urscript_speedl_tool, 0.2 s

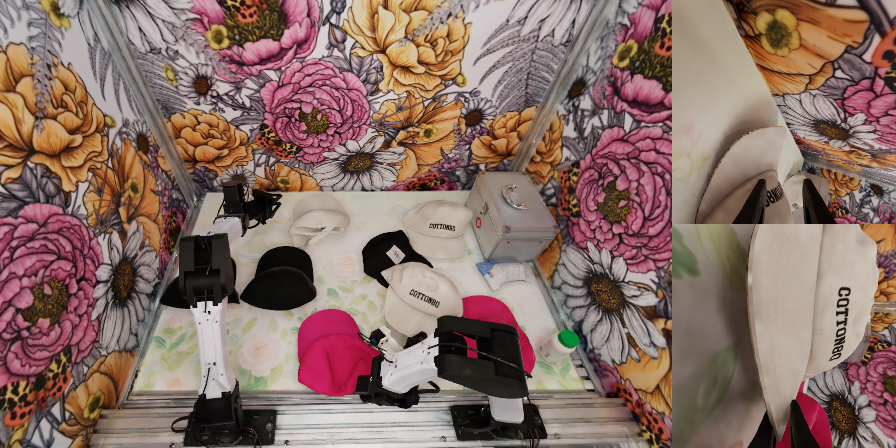R 212 827 320, 45 36 81, 21 -93 30, 11. L -202 768 764, 56 37 74, 22 -93 30, 27. Camera 866, -1 76 65, 100 1 0

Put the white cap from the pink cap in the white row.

speedl(in_tool([0.002, 0.001, -0.002, 0.00, -0.02, 0.00]), a=5) # right
rq_move(255) # right
speedl(in_tool([0.000, 0.000, 0.000, 0.00, 0.00, 0.00]), a=5) # left
rq_move(180) # left
